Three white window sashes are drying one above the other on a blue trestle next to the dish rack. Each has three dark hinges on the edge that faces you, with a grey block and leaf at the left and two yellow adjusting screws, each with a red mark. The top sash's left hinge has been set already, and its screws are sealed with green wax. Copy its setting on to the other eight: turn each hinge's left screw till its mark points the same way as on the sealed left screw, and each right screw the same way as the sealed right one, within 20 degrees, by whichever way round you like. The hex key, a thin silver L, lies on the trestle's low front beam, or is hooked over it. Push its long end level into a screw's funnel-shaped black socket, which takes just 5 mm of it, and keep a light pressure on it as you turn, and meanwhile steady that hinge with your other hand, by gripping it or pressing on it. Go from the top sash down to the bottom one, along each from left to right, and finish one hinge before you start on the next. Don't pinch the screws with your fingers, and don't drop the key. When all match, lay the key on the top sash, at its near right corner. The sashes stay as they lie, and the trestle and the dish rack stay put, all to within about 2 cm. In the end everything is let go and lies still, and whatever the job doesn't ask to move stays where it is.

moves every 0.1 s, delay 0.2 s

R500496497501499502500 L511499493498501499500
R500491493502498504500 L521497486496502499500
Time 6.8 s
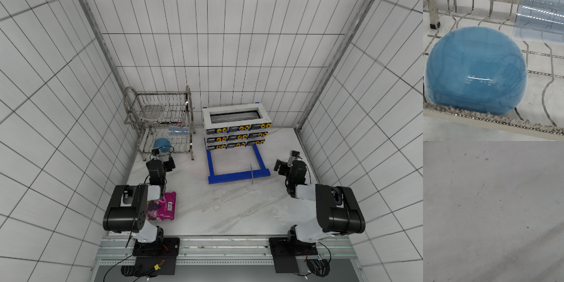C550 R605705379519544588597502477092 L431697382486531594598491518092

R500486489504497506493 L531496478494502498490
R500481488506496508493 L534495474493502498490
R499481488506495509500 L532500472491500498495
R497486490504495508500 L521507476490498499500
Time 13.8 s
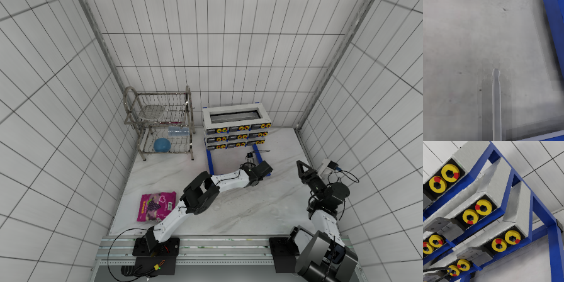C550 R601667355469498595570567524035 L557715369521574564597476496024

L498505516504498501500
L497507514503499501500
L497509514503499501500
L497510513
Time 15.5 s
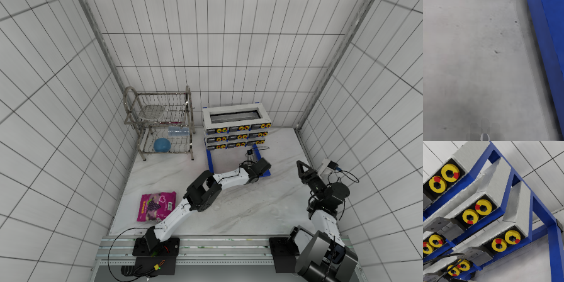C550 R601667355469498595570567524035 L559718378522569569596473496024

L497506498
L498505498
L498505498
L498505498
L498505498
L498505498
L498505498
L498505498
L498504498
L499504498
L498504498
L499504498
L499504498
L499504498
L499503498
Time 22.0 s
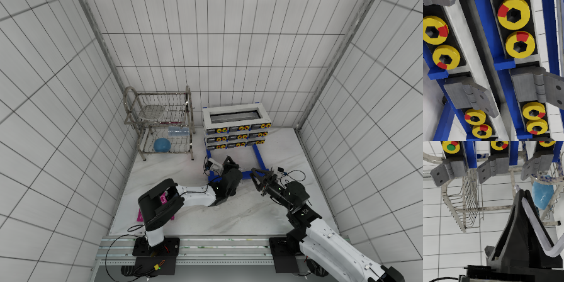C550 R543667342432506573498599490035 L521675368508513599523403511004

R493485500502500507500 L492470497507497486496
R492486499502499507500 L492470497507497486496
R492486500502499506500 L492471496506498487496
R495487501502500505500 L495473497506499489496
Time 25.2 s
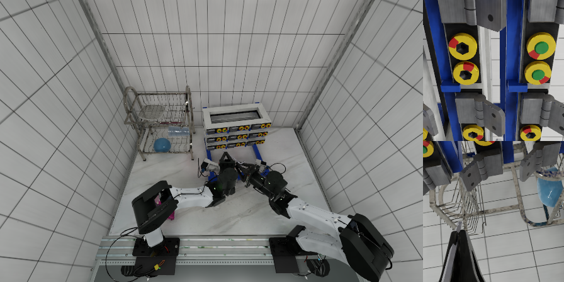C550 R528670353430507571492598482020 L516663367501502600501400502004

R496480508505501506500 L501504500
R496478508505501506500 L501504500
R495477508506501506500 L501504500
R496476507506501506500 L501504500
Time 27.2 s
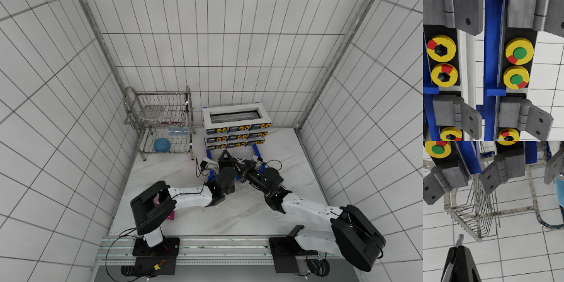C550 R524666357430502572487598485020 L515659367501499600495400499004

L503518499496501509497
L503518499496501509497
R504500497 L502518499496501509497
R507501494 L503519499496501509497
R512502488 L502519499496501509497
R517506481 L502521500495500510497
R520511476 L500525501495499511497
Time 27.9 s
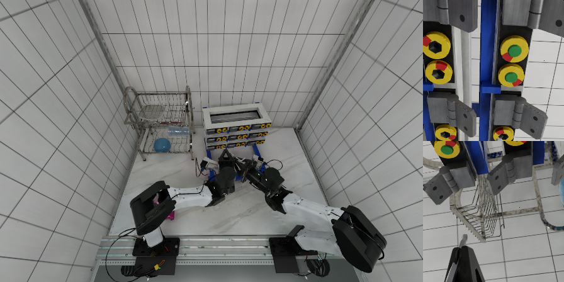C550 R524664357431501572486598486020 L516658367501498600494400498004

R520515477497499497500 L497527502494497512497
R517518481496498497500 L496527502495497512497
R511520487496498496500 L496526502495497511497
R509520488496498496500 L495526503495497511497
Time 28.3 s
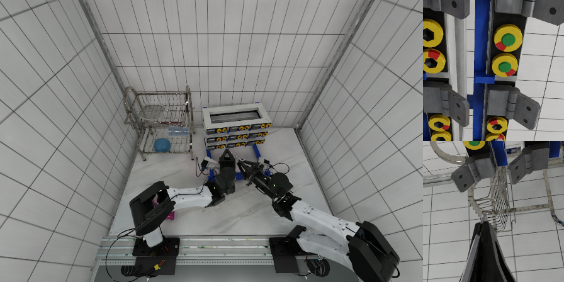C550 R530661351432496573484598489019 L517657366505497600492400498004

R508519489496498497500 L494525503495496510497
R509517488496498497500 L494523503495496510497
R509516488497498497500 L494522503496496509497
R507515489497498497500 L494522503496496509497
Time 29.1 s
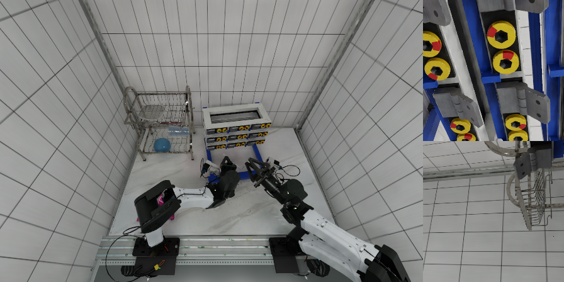C550 R537649345434482573476597502036 L518672366504509600515401508004

R493567500480496486500 L498472502506498487496
R492569500480495486500 L498474501506498488496
R492569500480495486500 L499480501504499491496
R492569500480495486500 L499488501503500494496
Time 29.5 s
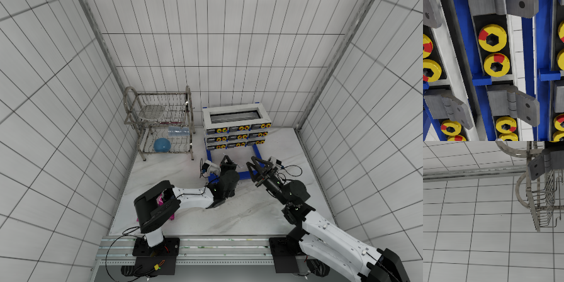C550 R538647344435480573474597504042 L517669366503506600510401506004

R493566500480496486500 L500497501
R494556500483497488500
R496541500487498491500 L501503500
R498528500491499494500 L502504500
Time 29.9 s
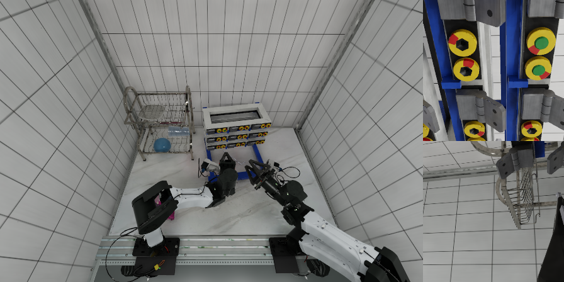C550 R537656344432489573480598496042 L517664366502502600502400502004

R499518500493500496500 L502504500
R500512500495500497500 L501504500
R500507500497500498500 L501504500
L501504500
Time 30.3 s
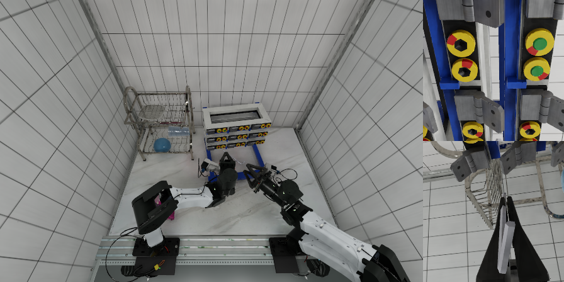C550 R536663344431499572485598488042 L517663366502502600502400502004

L501504500
R501496500 L501504500
R500496500 L501504500
R500496500 L501504500
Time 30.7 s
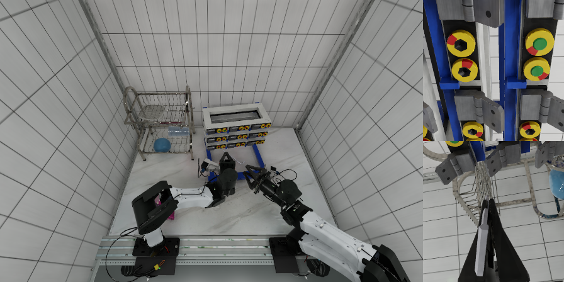C550 R536665344431502572487598485042 L517663366502502600502400502004

R500496500 L501504500
R500496500 L501504500
R500496501 L500503500
R500496501 L500503500
R500496501 L500503500
R500496501 L500503500
R500497501 L500502500
R500496501 L500502500
R498493503502500500500 L500502500
R497489505 L500502500
R491488510 L500502500
R487489514
R483494517
R483496517
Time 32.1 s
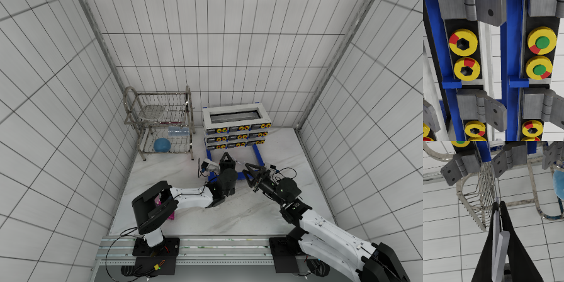C550 R536664345431502572487598486042 L517664366503502600502400502004

R487495511
R489489509505501501493
R490488509505501501493
R489491509504501501500
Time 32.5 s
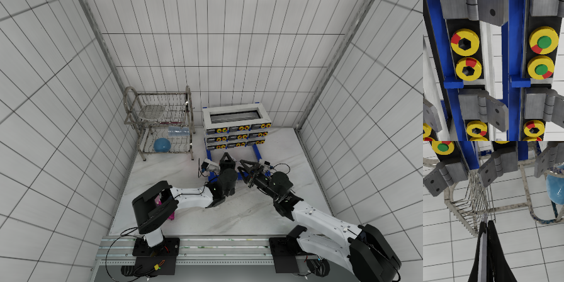C550 R531666351430505571489598483042 L517664366503502600503400502004

R491493507
R492495506502501501493
R492495506502501501493
R491496507
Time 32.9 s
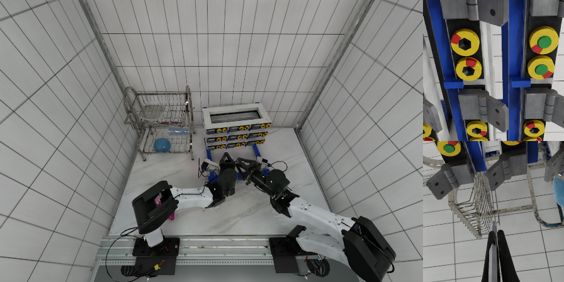C550 R528664354430503572489598485034 L517664366503502600503400502004

R493496505
R494495504
R495495503
R495495502
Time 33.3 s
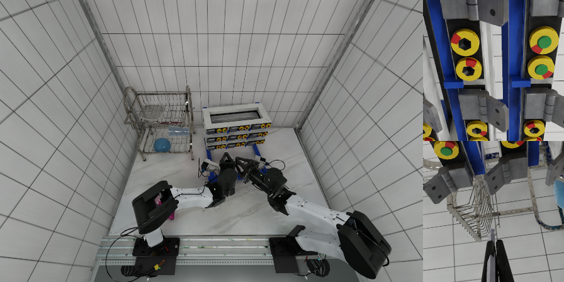C550 R527665356431503572489598486029 L517664366503502600503400502004

R496497501
R496497500
R497497500
R497497500
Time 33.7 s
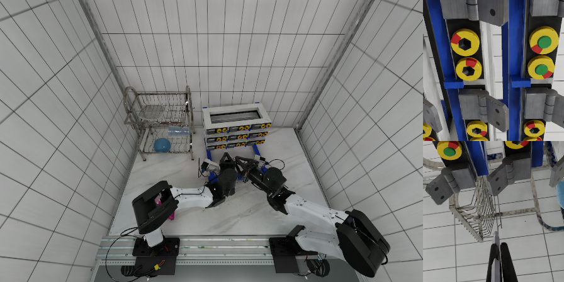C550 R526664356431502572488598486029 L517664366503502600503400502004

R498498501
R499498501
hold
hold
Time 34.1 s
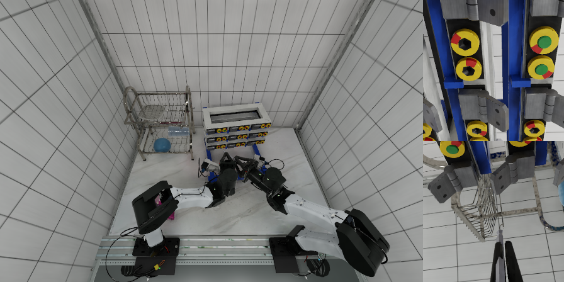C550 R525664356431501572488598487029 L517664366503502600503400502004

hold
R499500499500499500486
R498500498500499500486
R498500498500499500477
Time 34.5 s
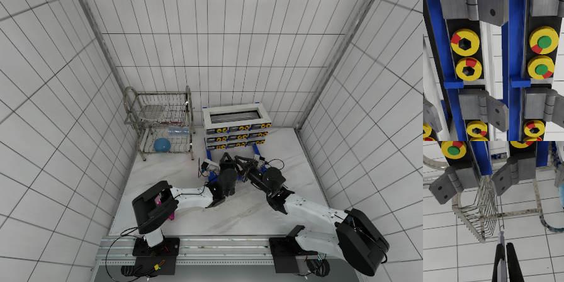C550 R525663356431501573488598487029 L517664366503502600503400502004

R498501498500499500484
R499499499500500500495
L500502500
hold
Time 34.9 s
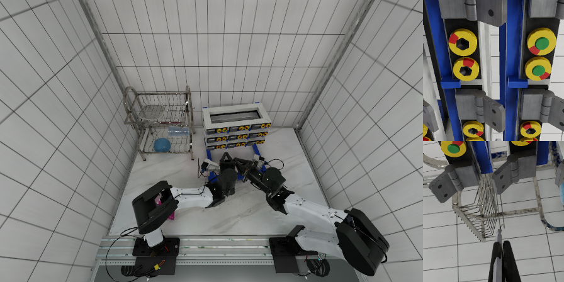C550 R525663356431501572487598487004 L517664366503502600501400502004

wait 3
L500502500499500502524
L500502500499500502524
L500501500499500501517
R501499500 L500497500
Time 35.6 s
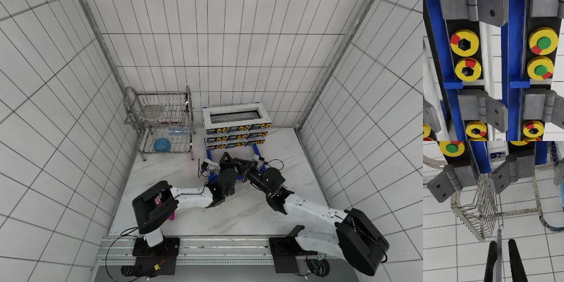C550 R525664356431501572488598487004 L517665366503503600504400503018

R502498500 L500495500501500496500
R502498500 L500495500501500496500
R501497500 L500494492501500496500
R501498501 L500494484501500496500
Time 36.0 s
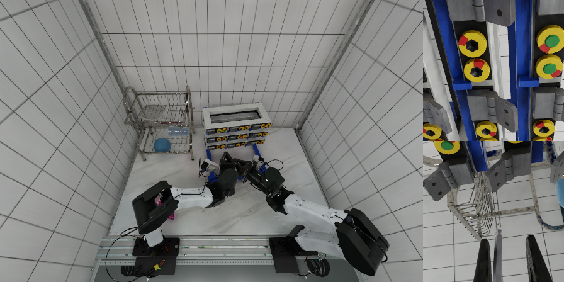C550 R524664356431502572489598486004 L517666366503504600507400504026

R501498501 L496494473503502504500
R501498501 L491492464506503512500
R504497502502502498497 L490486473508504518500
R506494503504504496497 L492482486509504521500
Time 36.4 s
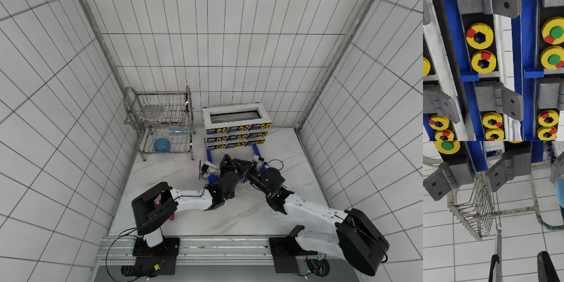C550 R524664356431502572489598486004 L517667362505504600510401504026

R511492504506507490497 L495479499510505522493
R515493506507510485497 L497479504510506523493
R518495508508513481497 L498480507510507524491
R520499510508514479497 L501479507510508525495
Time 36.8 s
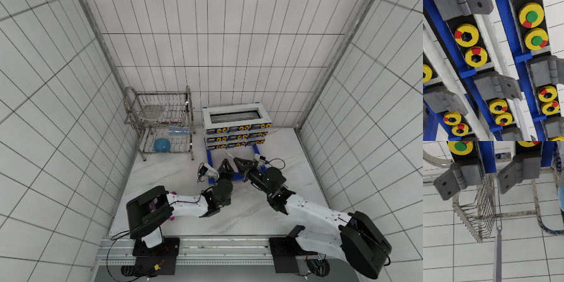C550 R526661356433501574492599491004 L515666358509500600532405497022

R520503510507515478497 L502480506510509525493
R519505509506515477497 L503480506510509526495
R519503509506515477497 L502482506510509526495
R519501508507514477497 L503482506510510526500
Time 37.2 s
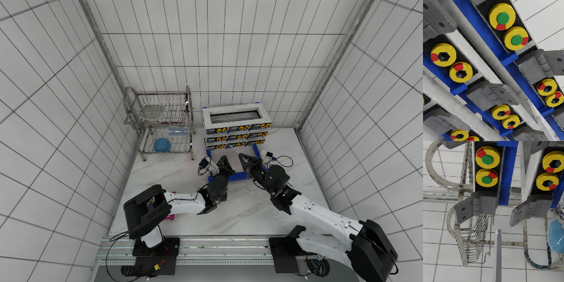C550 R531657358442503581506600500004 L515664361515497599552415489014

R520500508507514477497 L503483506509510526500
R520500507507514477497 L504484505509510527500
R519499507507514477497 L506486506509510528491
R519498507508514477497 L507486508509510528491
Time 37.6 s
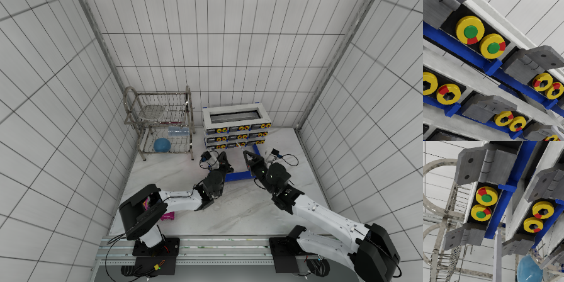C550 R537655361456506589528596507004 L514660365524494597573435478008

R519497508508514477497 L510485512509510527500
R519496508508514478497 L513480515510510526500
R513495512507514479497 L514478515510510524500
R508496514506512481497 L514482513509509522500
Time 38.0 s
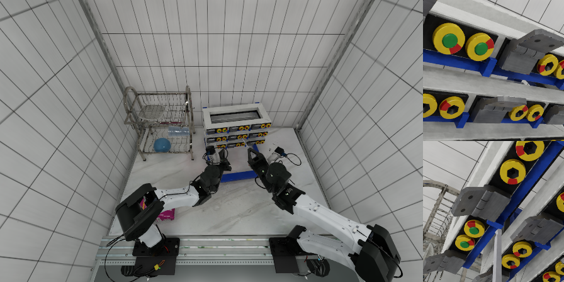C550 R542652363469506595548587511004 L515660369532498595586460469000

R503497516506510484497 L513489511507508520500
R502500511504507489497 L511494507505506514500
R501499508504506493497 L510496506504506512500
R500497507503504495497 L509495506503505510500
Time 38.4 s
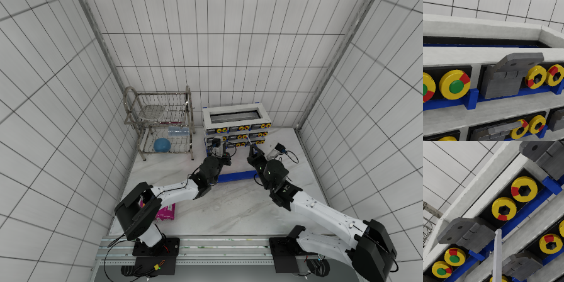C550 R545651366480504598563577510004 L517656374539498592590480461000

R499497507503504496497 L508492508504504509500
R498499507502503496497 L508490509505504509500
R498500507502503496497 L508491509505504509500
R498501506502503497497 L507492507504504507500
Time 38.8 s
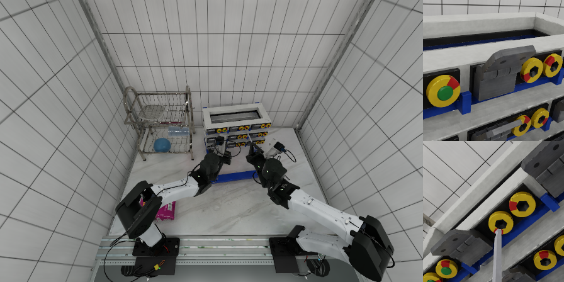C550 R545650368484503599568573509004 L518656376543501590590491458000

R498501504501502498497 L506492504503503504500
R498502503 L505492502502502502500
R498502502 L504491501
R498502502 L504491501
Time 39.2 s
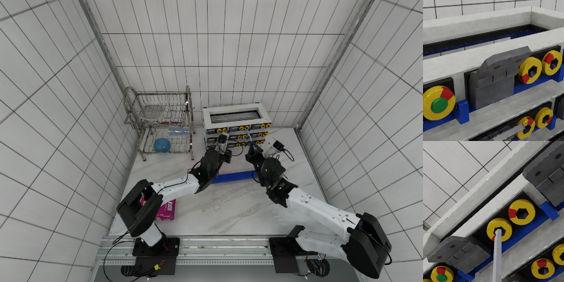C550 R545649369486502599570571509004 L519657377545503589589499455000

R498503502 L503490501503501498500
R498503501 L503491501502501498500
R498502501 L502493501
L501494501
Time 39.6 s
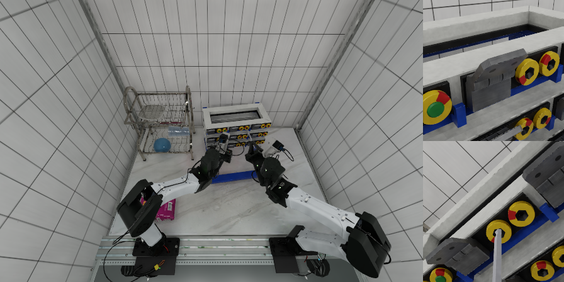C550 R545650370486502599570570509004 L520656378545504589589501455000

L500496500
hold
hold
hold
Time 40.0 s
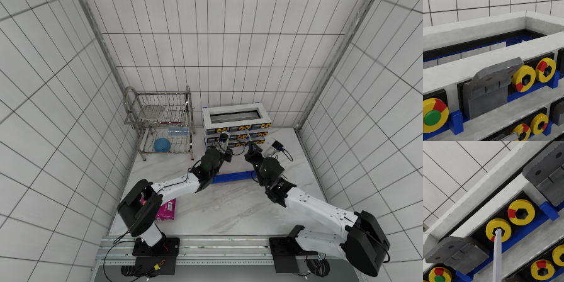C550 R545650370487502599570570508004 L520655378546503589589500454000

hold
hold
hold
hold
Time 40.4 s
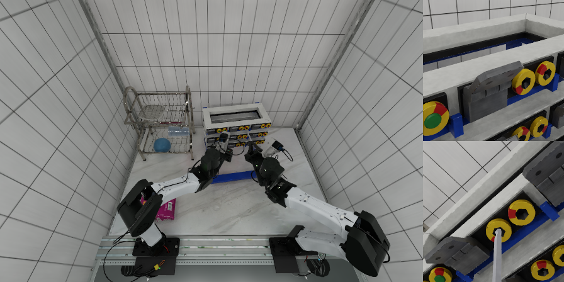C550 R545650370487501599570571508004 L520654378546502589589500454000

R494504502499501507497 L504501506
R489508505498503515497 L509501512
R486511506498504521497 L514500518
R489510506498505524497 L514499517
R496503503499505521497 L510499512
R499498504500505523497 L505500508
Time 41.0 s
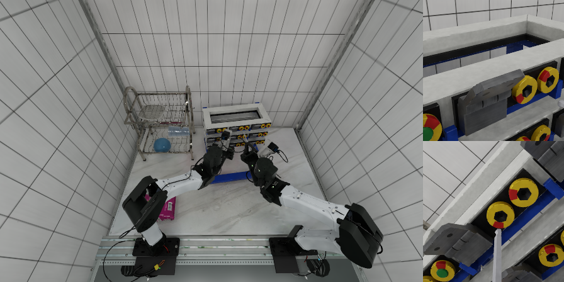C550 R541653371487503599565576506004 L523655381546502589589500454000

R500496504500504526497 L502501507
R500498506499502528497 L501502507
R501501507498500529497 L501503506
R502500508497498529497 L501503504
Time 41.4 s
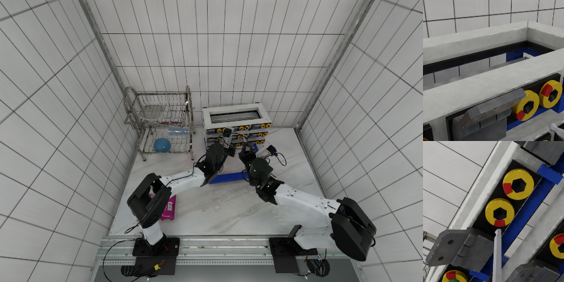C550 R539654373491502600549587503004 L525654384546500589589500454000

R503500509497497529497 L502503502
R503500509497497529497 L502503501
R502502509497497529497 L502503501
R500502507497497521497 L502504501
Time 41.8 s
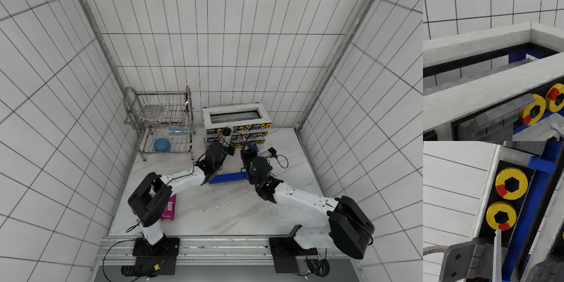C550 R539654374490501600524597501004 L524654386545500589589500455000

R500502506498497514497 L502504501
R501500504499497508497 L501504501
R501501504499498504497 L501503500
R501502503499498503497 L500502500
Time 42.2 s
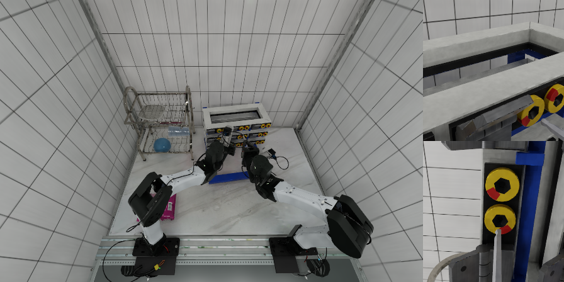C550 R539654376488501599503600500004 L525654386546500589589500454000

R502502503
R502502503
R501502501
hold
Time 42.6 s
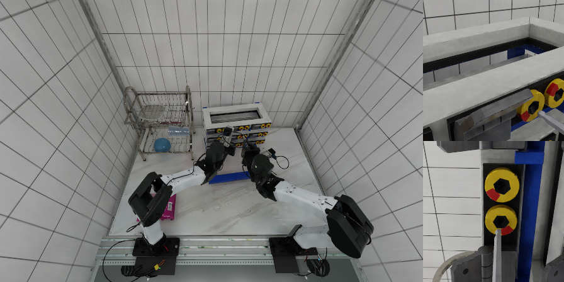C550 R539654376487501599499600499004 L525655386546502589589500454000

hold
hold
hold
hold
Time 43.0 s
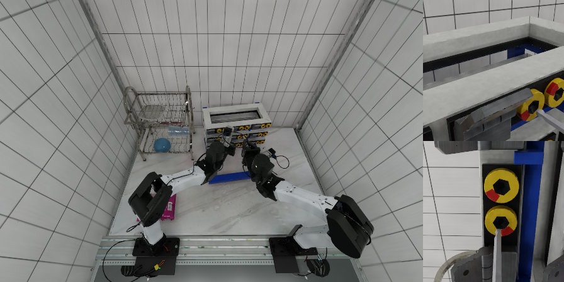C550 R539654377486501599498600499004 L525655386546502589589500454000

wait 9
R502502500499501500497 L502499505501500499500
R504501500499501502497 L504499511
R504501501 L507500515
R503500501 L508501515
R502499500 L506502509
R501499500 L502502507
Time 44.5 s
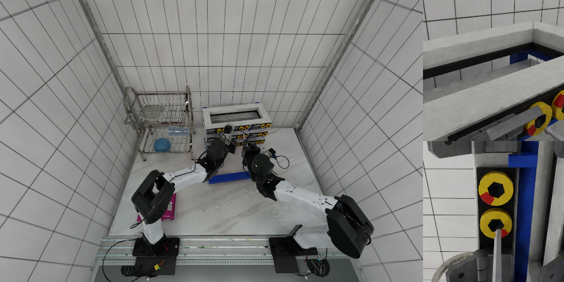C550 R540655377486502599498600498004 L526654390545501589589500455000

L499503506
L497504508
R501499501 L496503508
L494502509
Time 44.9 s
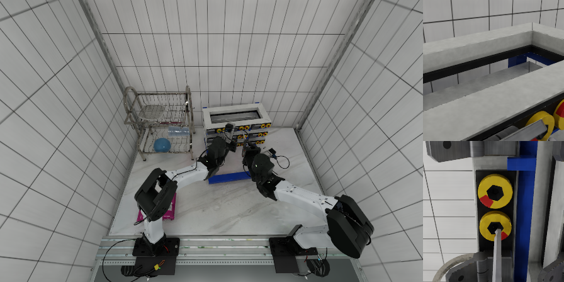C550 R540655377487502599498600498004 L527654392546501589589500454000

L492501509
L491501509
L491501509500497500500
L491501509500496500500
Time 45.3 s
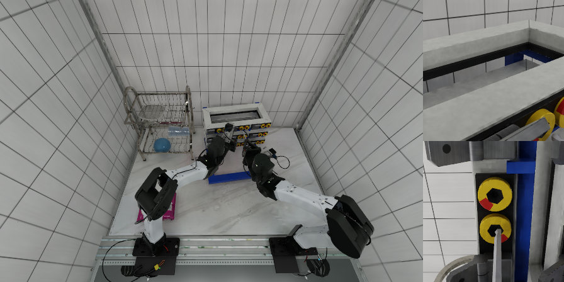C550 R540655377487502599497600498004 L527655392549501587587500451000

L491502509500496500500
L491501508500496500500
L491502508500496500500
L491501508500495500500
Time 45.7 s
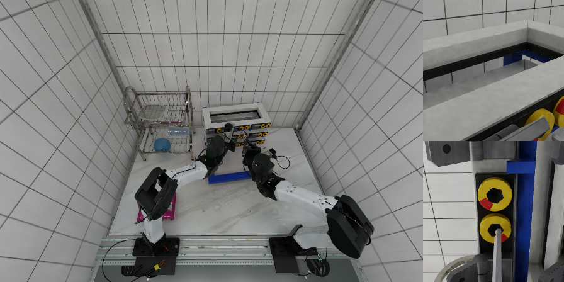C550 R540655377487502599497600498004 L527655393550501587587500450000

L491501508500496500500
L492501507500496500500
L491501507500496500500
R500499503501497498497 L491501507500496500500
R500499506501495496497 L491501507500496500500
R500499507501495496497 L491501507500496500500
R497499506501496496497 L491501507500496500500
R494499505501496497497 L491501507500496500500
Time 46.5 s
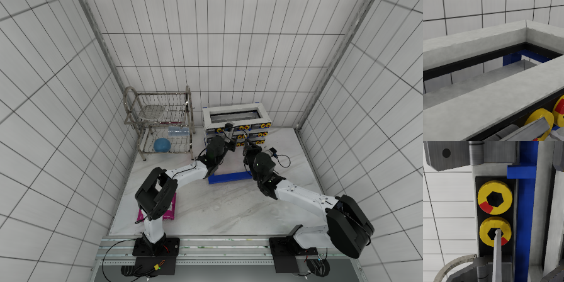C550 R541655379485502599498600498004 L527655393550501587587500450000

R495499504501497498497 L491501507500496500500
R496498504 L491501507500496500500
R495498503 L491501507500496500500
R495498503 L491501507500496500500
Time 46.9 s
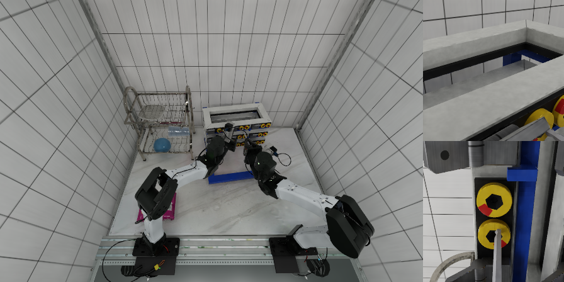C550 R541655379484502599499600498004 L527655393550501587587500450000

R496498504 L491501507500496500500
R495498503 L491501507500496500500
R495498503 L491501507500496500500
R495498503 L491501507500496500500
R496498500 L491501507500496500500
R497498497 L491501507500496500500
R496498492501500498497 L491501507500496500500
R495498489501502498497 L491501507500496500500
R497498488501503498497 L491501507500496500500
R497499489501505499497 L491501507500496500500
R499500493501507499497 L491501507500496500500
R501501496500506498497 L491501507500496500500
R502500499500504499497 L491501507500496500500
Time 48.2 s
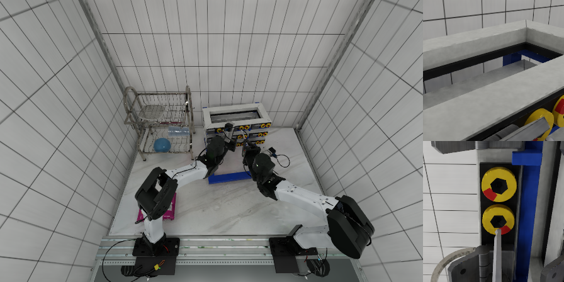C550 R539654377485501599499600499004 L527655393550501587587500450000

R502500502 L491501507500496500500
R501500504500500499497 L491501507500496500500
R501500505 L491501507500496500500
R499500505 L491501507500496500500
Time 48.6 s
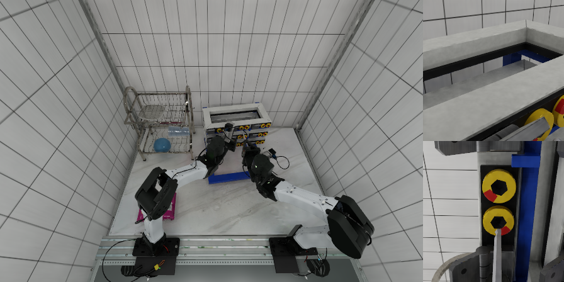C550 R539654376487501599499600499004 L527655393550501587587500450000

R498500505 L491501507500496500500
R497500504501499499497 L491501507500496500500
R497498503 L491501507500496500500
R498496503 L491501507500496500500
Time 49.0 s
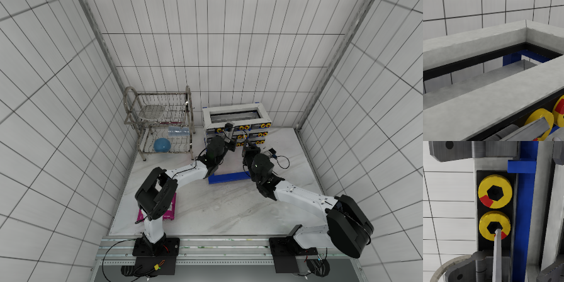C550 R540655377487502599500600498004 L527655393550501587587500450000

R498496502 L491501507500496500500
R498496502 L491501507500496500500
R499496502 L491501507500496500500
R499496501 L491501507500495500500
